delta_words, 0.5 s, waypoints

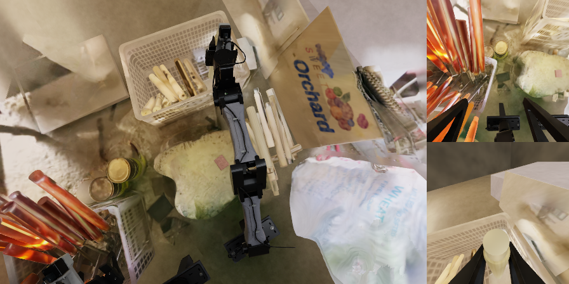R 20 758 409, -8 32 94, 99 11 5, 34. L -300 601 -275, -24 89 40, 85 -1 52, 92. Camera 1118, 0 100 7, 100 0 0

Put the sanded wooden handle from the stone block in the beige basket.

R down 26 away 13 tipnear 1 ccw 3 tipleft 4 close 34 L right 0
